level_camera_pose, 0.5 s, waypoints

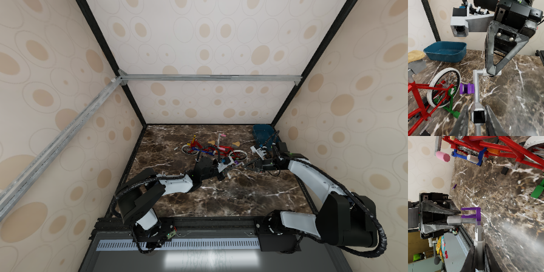R 234 619 308, -86 49 16, 52 81 27, 12. L 152 618 308, 91 22 36, 35 7 -93, 20. Camera 793, 1 76 65, 100 -1 0
R558655327414549516552581527012 L538654327591522536535507407020

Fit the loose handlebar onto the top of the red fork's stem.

R558655328414549517552581527000 L538654327590522537536508407021
